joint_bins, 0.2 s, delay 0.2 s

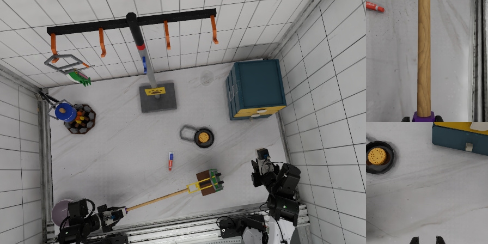R joints -26 59 52 -49 -23 -29, 268 -363 192, 63 12 -77, 18 -98 -1, 17. L joints 5 57 29 -57 48 81, 148 191 103, 12 -74 -66, -98 -19 3, 20. Camera 283 -74 1164, 19 -3 -98, -14 -99 0

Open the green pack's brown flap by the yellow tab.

128 128 128 128 128 128 46 127 131 127 131 125 129 25
